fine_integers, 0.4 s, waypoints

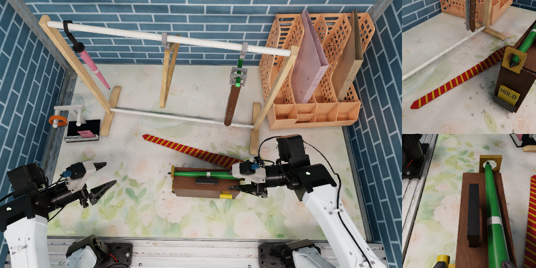R 206 -106 214, -1 89 -45, 100 1 -2, 39. L 216 246 230, 54 -77 -35, -82 -58 0, 60. Camera 53 -17 922, 38 0 -92, 1 -100 0
20629,-10569,21417,-15441,-15356,-9284,3910,21551,24603,23021,19724,-10260,13728,5970

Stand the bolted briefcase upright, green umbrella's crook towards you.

22162,-7297,20795,-16044,-15179,-10238,3988,21551,24603,23021,19715,-10256,13732,5952
